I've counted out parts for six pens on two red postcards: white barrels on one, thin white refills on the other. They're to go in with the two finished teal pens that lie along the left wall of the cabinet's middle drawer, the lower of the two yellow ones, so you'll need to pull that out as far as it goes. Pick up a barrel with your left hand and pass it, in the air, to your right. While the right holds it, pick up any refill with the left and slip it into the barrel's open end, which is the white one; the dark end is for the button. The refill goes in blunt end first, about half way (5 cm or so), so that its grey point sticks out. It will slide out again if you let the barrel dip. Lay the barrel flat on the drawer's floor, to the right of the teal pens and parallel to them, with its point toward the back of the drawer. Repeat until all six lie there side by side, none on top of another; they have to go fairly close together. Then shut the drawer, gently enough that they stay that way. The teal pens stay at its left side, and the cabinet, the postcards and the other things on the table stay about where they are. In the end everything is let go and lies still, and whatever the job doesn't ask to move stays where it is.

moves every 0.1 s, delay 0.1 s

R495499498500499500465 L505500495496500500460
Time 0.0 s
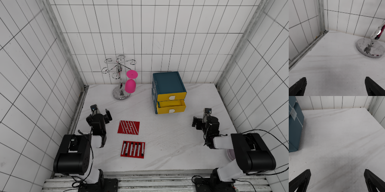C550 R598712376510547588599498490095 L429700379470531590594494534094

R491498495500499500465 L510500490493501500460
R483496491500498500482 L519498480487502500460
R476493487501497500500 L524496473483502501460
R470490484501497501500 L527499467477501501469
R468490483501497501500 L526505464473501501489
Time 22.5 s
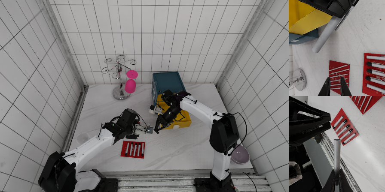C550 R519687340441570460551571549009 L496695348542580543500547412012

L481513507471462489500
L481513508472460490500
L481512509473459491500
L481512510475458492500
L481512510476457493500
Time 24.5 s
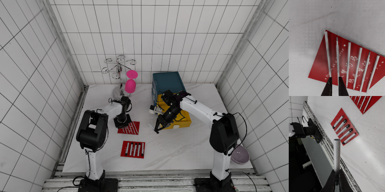C550 R519687340441570460551571549009 L470724364503600503594496535009

L493503499499499503500
L493503498498499503500
L493503498498499503500
L494503497
L495502497
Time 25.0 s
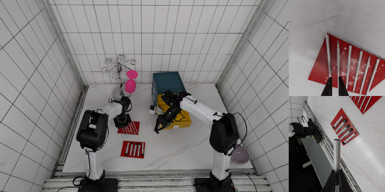C550 R519687340441570460551571549009 L469725365502600504593497536009

L497501497
L498500498
hold
hold
hold
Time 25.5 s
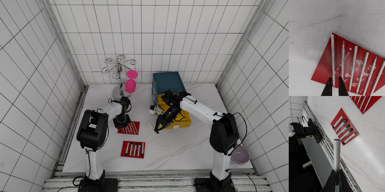C550 R519687340441570460551571549009 L468725364500600502593499537009

hold
hold
hold
hold
L501499501
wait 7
L500504500499500500500
L500508498498500500500
L500511497497500500500
L500512496497500500500
L500509497
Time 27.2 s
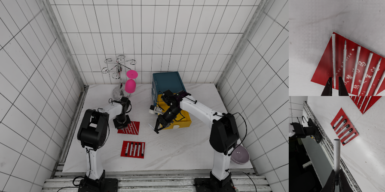C550 R519687340441570460551571549009 L467727363500600500593500537009

L500505499
L500504499
L500504498
L500504499
L500504499
L500504498499500500491
L500503497499501500491
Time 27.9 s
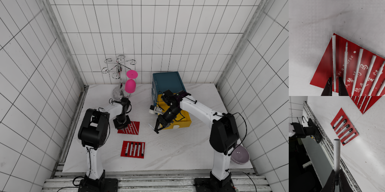C550 R519687340441570460551571549009 L468728364500600500593500537006

L499503497
L499503497
L499503497
L499503497
L499503497
L500493500502500500498
L501484503504500499498
L502476503505504498498
L503468503506508498498
L507463504510520496498
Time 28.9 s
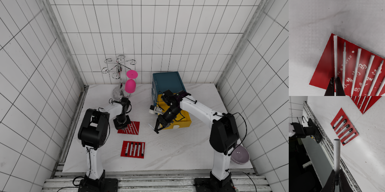C550 R519687340441570460551571549009 L468728364500600500594500535002

L511460506514530494498
L514461506517540493498
L517463509519545493498
L519464511521548494498
L521464513524549495498
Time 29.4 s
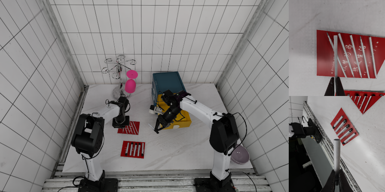C550 R519687340441570460551571549009 L469720362506599508600494498002

L522463513526549496498
L523461514527550497498
L524460515529550498498
L525459515530550499498
L525459514531549501498
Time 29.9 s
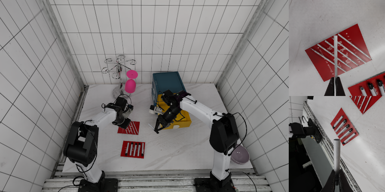C550 R519687340441570460551571549009 L472714363517596523582499443002

L526458514532548502498
L526457514534547503498
L526457514535547504498
L526456514536546505498
L527455514537545506498
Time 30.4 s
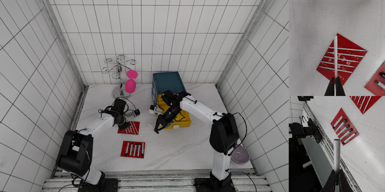C550 R519687340441570460551571549009 L477707364527589536539525411002

L527454513539544508498
L527452512540543509498
L526451512541541510498
L526450512541540511498
L527453507538534509498
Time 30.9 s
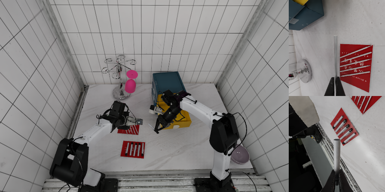C550 R519687340441570460551571549009 L482701365536579550487557419002

L529456503534529507498
L529461497526521503498
L528464495520513500498
L521467498515507497498
L513469502512503496498
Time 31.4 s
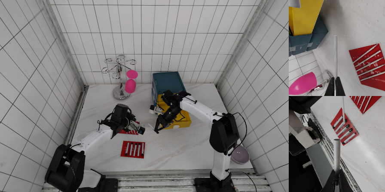C550 R519687340441570460551571549009 L490696363543571555458570442002

L507471506510501495498
L507471507509501495498
L507471506509501494498
L507471506509501494498
L507474506508501495498
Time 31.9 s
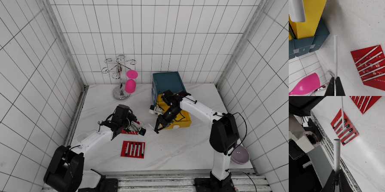C550 R519687340441570460551571549009 L490696362544570557457571445002

L506481504505501496498
L505489503503501497498
L504493502
L504495501
L503497500
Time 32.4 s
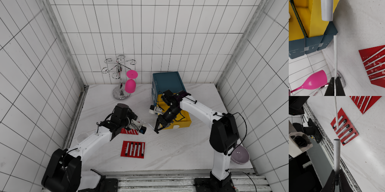C550 R519687340441570460551571549009 L491690364546564561460577450002

L502498499
hold
hold
hold
hold
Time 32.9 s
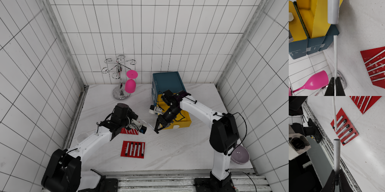C550 R519687340441570460551571549009 L492689364547563561460577451002

hold
L502500499499499499498
L504500498498499498498
L506500496
L506500496499501499498
L507500496
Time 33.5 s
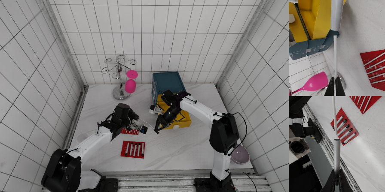C550 R519687340441570460551571549009 L494689363549563560462578450002

L506500496500502500498
L507500496
L506500496500502501498
L506500496
L506500497501502501498
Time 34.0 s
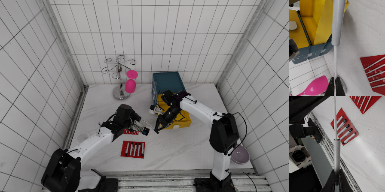C550 R519687340441570460551571549009 L497689361551563558460578451002

L506500497501502501498
L505500497501502502498
L505500497501502502498
L505500497501503502498
L505500498501503502498
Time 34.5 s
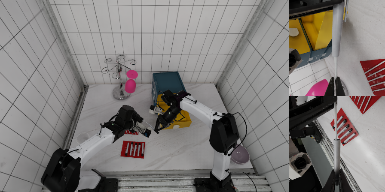C550 R519688340441570460551571549009 L500689359553563557459578452002

L505500498501503502498
L507500497501503502498
L507500496501503502498
L507500496501504502498
L507500497501503502498
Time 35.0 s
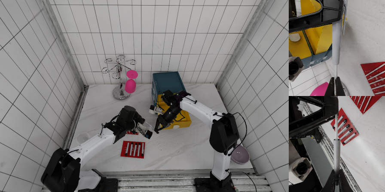C550 R519687340441570460551571549009 L503688357555563555456577454002

L506500497501503502498
L507500496501503502498
L507500497501503502498
L506501497501503502498
L503501499
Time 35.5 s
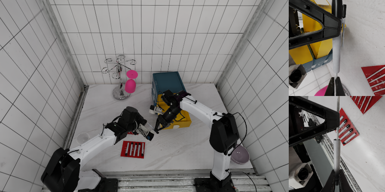C550 R519687340441570460551571549009 L506688355556563553454577456002

hold
hold
hold
hold
hold
hold
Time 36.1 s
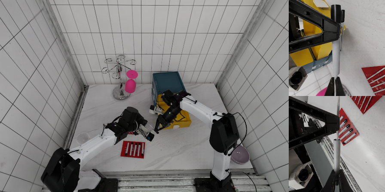C550 R519687340441570460551571549009 L506688355557563552453577457002

hold
L500501502
L500501502
L500501501
hold
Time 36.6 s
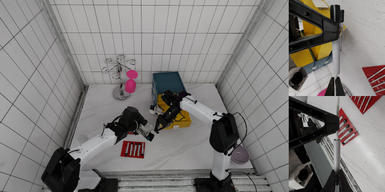C550 R519688340441570460551571549009 L506688355557564552452577458002

hold
L500501501500499500514
L500501501500499500513
L500501501500499500510
hold
L499502499
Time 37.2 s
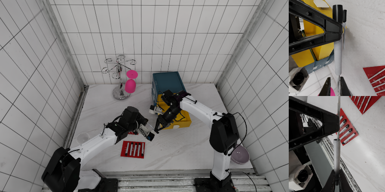C550 R519688340441570460551571549009 L507688355557563553453578458014

L499502499
L492496493498499500500
L485490487497498499500
L478494482487490496500
L474499479477482493500
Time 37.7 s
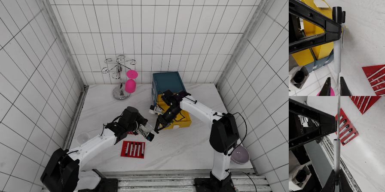C550 R519688340441570460551571549009 L505686354556563553454577457014

R503500502501502498492 L474514481468474492500
R505500504503504496492 L476523482463469491500
R509500510507508492492 L477527483462466491500
R513498515510512489492 L476529485461463492500
R516494520514515486492 L475530486462460493500
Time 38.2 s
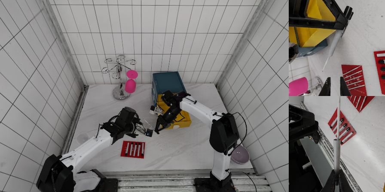C550 R520690341443573462556568547009 L499689349549574546480561423014

R518490523517517485492 L475530485463459494500
R519490525517518484492 L475529484465457495500
R520493525516519482492 L475527485467456496500
R520494526515519481492 L476527485469454498500
R521494526515519481492 L476526486470453499500
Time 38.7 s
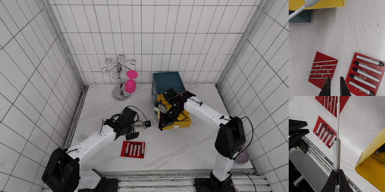C550 R525690347453586481575550544009 L493699345536587534527525407014

R521490528515519481492 L475526485471452501500
R521486530516520481492 L474525485473452502500
R522484530515520481492 L474525484475451504500
R525487529514520479492 L474524484476451505500
R527491528511520478492 L474525484478450507500
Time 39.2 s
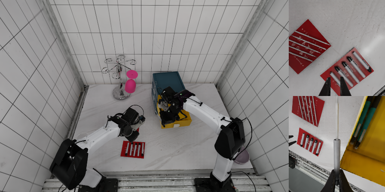C550 R531689353471596498590528533009 L487708341521596520574498433014

R525495526509520478492 L473525484480451508500
R522498521507517481492 L475526485483457508500
R520498517506514483492 L478527487487464508500
R515495512506510488492 L482528489491476507500
R511494510506507492492 L484531489493485506500
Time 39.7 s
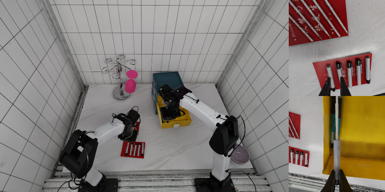C550 R536689359492599507598506517009 L482717339509599509597493478014

R508494508505505495492 L486524490495492505500
R506494508505504497492 L488515492496495504500
R504494508505503497492 L489507494497497503500
R504494509505503498492 L488505493497498504500
R503494508504502498492 L488506491496499504500
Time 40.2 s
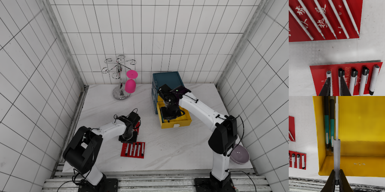C550 R538689360497600509599502514009 L481723339507599508599494487014

R502496505503501499492 L488506490496499504500
R501498503 L488506490496499504500
L491504492497499503500
L495501495498500502500
L497500496
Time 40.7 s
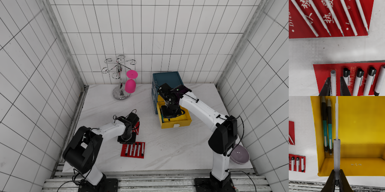C550 R539687362499599512599500513009 L479724337505600506599496488014

L499500497
hold
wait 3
R500507504500501500492 L499505498498500501500
R501514508 L498511496496500503500
R501525512501502501492 L497515494494500504500
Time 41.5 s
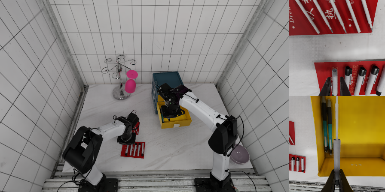C550 R538687362498599512599500513009 L478724336503600504599497488014

R502536513502502502492 L496516493494500504500
R501536513503502502492 L498510496496500502500
R500530515504501503492 L500505498
R498520514504501503492 L500503499
R498519511501501501492 L500503500
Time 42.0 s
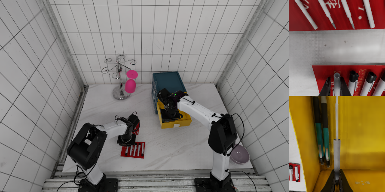C550 R538699364498599513599500512009 L477728335500600499599500488014

R500517507 L500503500
R502517504498500499492 L501503499
R503512502 L500503500499500500486
R504509501498500499492 L500502500499500500486
R504507501 L499502499499500501492
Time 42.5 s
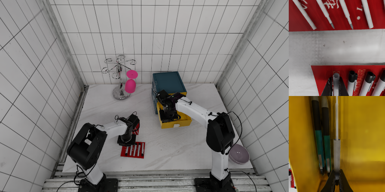C550 R537704366498599513599501511009 L478728335501600499599499488009

R505507500 L499502499499500501492
R504505501499500500514 L501495502502500499492
R504504501499500500506 L502490505504500498492
R504504501 L503486506506500497492
R504504500 L503485507506500497492
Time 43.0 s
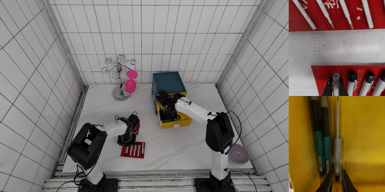C550 R537704366498599513599500511018 L478728335501600499599499488009

R504504500 L503485506506500497492
R502503499 L503488505505500498492
R500498499500500500500 L502490505504500498492
R499495499501500501500 L502490504504500498492
R499492499 L502490504504500498492
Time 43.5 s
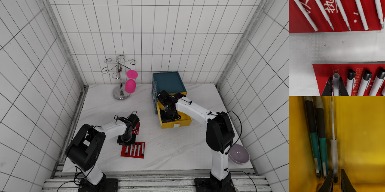C550 R538705366499599513599500511015 L478727335501600501599499488009

R499489500502500502500 L502491504503500498492
R499486500503500503500 L501495502
R499484500504500503500
R499484500504500503500
R499483500504500503500
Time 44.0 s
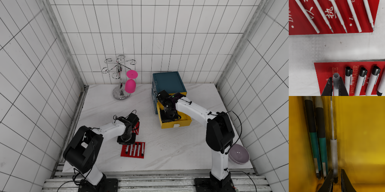C550 R538705366499599513599500511015 L478724336503600504599497488009

R498483501504500503500
R498483501504500503500
R498483501504500503500
R498483501504500503500
R498485501503500503500
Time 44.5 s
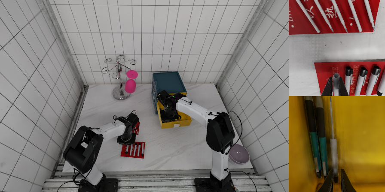C550 R539704366498599513599501511015 L478724336503600504599497488009

R499490500
R499496500
hold
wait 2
R501496495498500499500
R502491490497500498500
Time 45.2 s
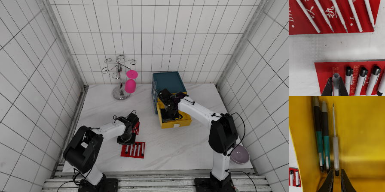C550 R538701366496599516599503511015 L478724336503600504599497489009

R503489486497500497500
R503488483497500497500
R503490484498501498500
R501491485
R500494486
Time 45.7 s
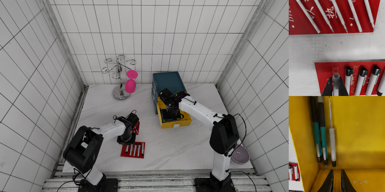C550 R540698363498599512599501511015 L478724336503600504599497489009

R501498486
R502502485
R501503485
R500503489
R500503492
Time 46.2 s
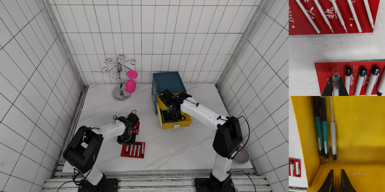C550 R540696359497599513599501511015 L478724336503600504599497489009

R500503494
R501503494
R501503494
R501503494
R500503495
R500502498
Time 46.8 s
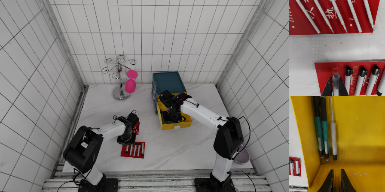C550 R540696358498599512599501511015 L478724336503600504599497489009

hold
hold
hold
R501491502 L502490501501499499492
R500480504 L505480502502497498492
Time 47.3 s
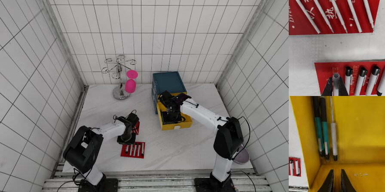C550 R540696358498599512599501510015 L478724336503600504599497489009

R500464507 L514471504506490492492
R499454511 L522468505509484487492
R497461506494495502515 L528469505510478482492
R497474498488491503515 L534470506510476478492
R493493487482484507509 L536471508509474475492
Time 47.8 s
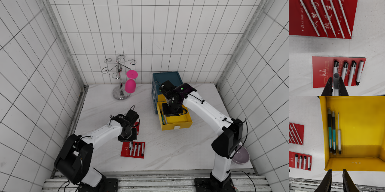C550 R537678361493598517599505512025 L484712339514598517599485502009

R490504481480480512500 L537472509509473474492
R485510477480478517500 L537472509507474472492
R479510479481476521500 L538471511507474471492
R476512480483476524500 L539470512506475469492
R475512480484476526500 L540468514506476467492
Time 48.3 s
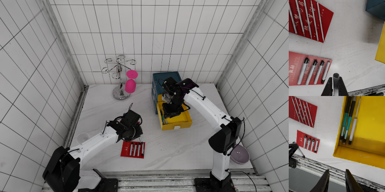C550 R534677355478597495593523530029 L496699342536586535584454527009

R475513481486476528500 L539467514505478467492
R473509484488477531500 L537466515505479466492
R472507486491479532500 L534476517504483472492
R472505487492480533500 L530487519503487479492
R475503490494484530500 L521495517503492487492
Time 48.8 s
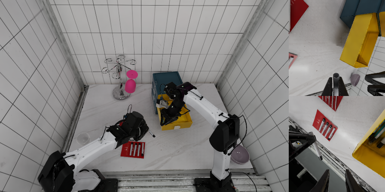C550 R528682346457585470573552544029 L509689346553569550555428542009

R479501494496487527500 L514501512502495492492
R481503497497492520500 L509501507502497496492
R483506498498495514500 L506502505502498497492
R483508499499497510500 L505504504
R483510498499498508500 L505504503
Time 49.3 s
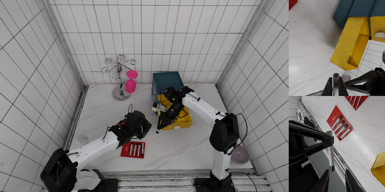C550 R524684342446575461556567549029 L512687349556564553546423544009

R483509497499499507500 L504504502
R483507497499499507500 L503503502
R487502499499500507500 L501502502
R490497501499500507500
R492495502499500506500
